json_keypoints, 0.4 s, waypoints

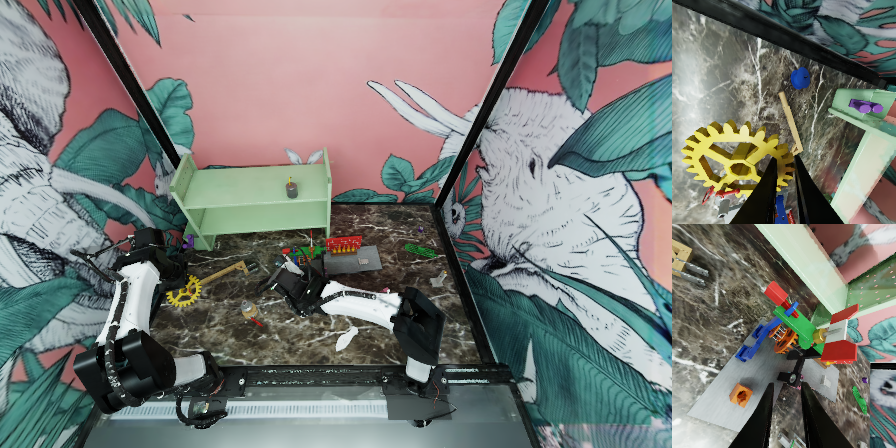R 289 35 153, 78 7 -62, 48 -69 54, 25. L 267 420 160, 32 14 -94, 91 24 34, 16. Camera -106 -46 891, 63 -2 -77, -1 -100 2
{"right": {"points": [195.3, 26.9, 226.8, 278.4, 50.9, 140.7, 300.3, 19.6, 164.9]}, "left": {"points": [228.7, 403.3, 272.8, 283.1, 424.0, 166.4, 250.8, 415.3, 154.1]}}

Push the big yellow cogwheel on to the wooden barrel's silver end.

{"right": {"points": [218.8, 26.7, 279.3, 273.7, 73.6, 180.7, 300.8, 37.2, 189.3]}, "left": {"points": [226.0, 373.8, 300.1, 304.0, 390.3, 209.9, 287.8, 390.8, 198.2]}}
